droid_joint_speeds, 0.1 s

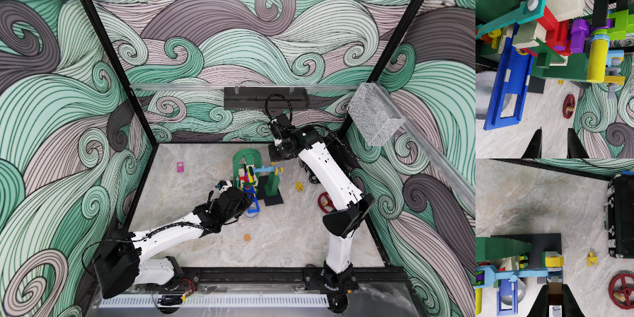R joints 31 112 131 -81 15 19, 398 -111 288, 52 0 -85, 14 -99 8, 13. L joints -52 74 45 -2 -9 -84, 262 7 178, 64 -57 -52, 25 -48 84, 25. Camera -126 57 887, 64 0 -76, 0 -100 0

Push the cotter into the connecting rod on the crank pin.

[-0.01, 0.00, 0.02, 0.00, -0.01, 0.01, 1.00, -0.43, 0.51, 0.25, 0.53, -0.84, -0.09, 0.72]
